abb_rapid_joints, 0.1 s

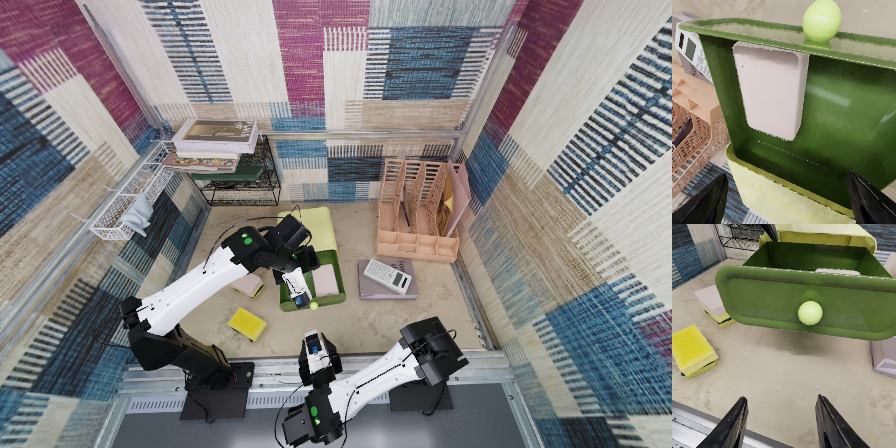R joints 112 98 66 -71 69 102, 51 4 177, 90 28 -35, 30 -95 1, 46. L joints -52 89 98 -72 -2 115, 229 29 261, 29 -32 -90, -19 91 -38, 88. Camera -123 -54 893, 63 -2 -77, -3 -100 0
T_ROB_R: MoveAbsJ [111.8,98.2,66.3,-70.5,69.5,102.1], vmax, fine, tool0;
T_ROB_R: g_MoveTo 46.4;
T_ROB_L: MoveAbsJ [-51.7,89.5,97.8,-72.3,-2.5,114.7], vmax, fine, tool0;
T_ROB_L: g_MoveTo 87.8;

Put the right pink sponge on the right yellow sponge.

T_ROB_L: MoveAbsJ [-54.2,90.2,98.9,-68.8,-2.0,114.6], vmax, fine, tool0;
T_ROB_L: g_MoveTo 88.2;
